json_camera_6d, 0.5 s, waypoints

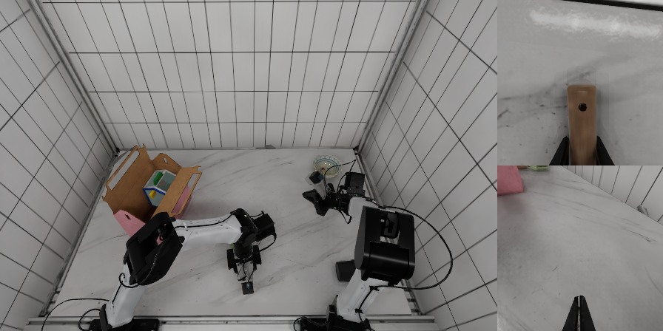R 209 110 949, -68 -7 73, 61 -62 50, 0. L -11 350 860, 8 80 59, -99 15 -7, 22. Camera 898, -1 -66 -75
{"right": {"position": [0.209, 0.110, 0.949], "rotation": [-0.419, -0.781, -0.464, 0.606, -0.620, 0.497], "gripper": 0.000}, "left": {"position": [-0.011, 0.350, 0.860], "rotation": [0.142, 0.576, -0.805, -0.986, 0.151, -0.066], "gripper": 0.022}}

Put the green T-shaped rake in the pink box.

{"right": {"position": [0.209, 0.109, 0.950], "rotation": [-0.417, -0.781, -0.466, 0.606, -0.620, 0.498], "gripper": 0.000}, "left": {"position": [-0.020, 0.358, 0.858], "rotation": [0.152, 0.547, -0.823, -0.987, 0.126, -0.099], "gripper": 0.046}}
